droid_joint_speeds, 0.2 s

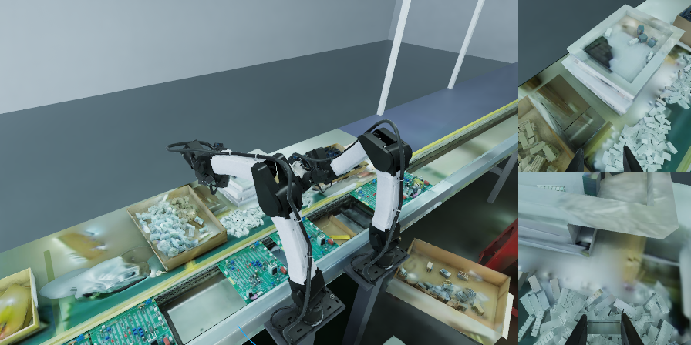R joints -4 100 47 11 -9 -14, 442 -157 64, 75 13 -65, 22 -97 7, 27. L joints 11 113 98 -43 39 45, 497 151 187, 53 -52 -67, -70 -71 0, 33. Camera -310 550 824, 67 -48 -56, -58 -82 0

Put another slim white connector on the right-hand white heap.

[0.00, 0.01, -0.01, 0.01, 0.00, 0.00, 0.77, 0.00, 0.00, 0.00, 0.00, 0.00, 0.00, 0.66]
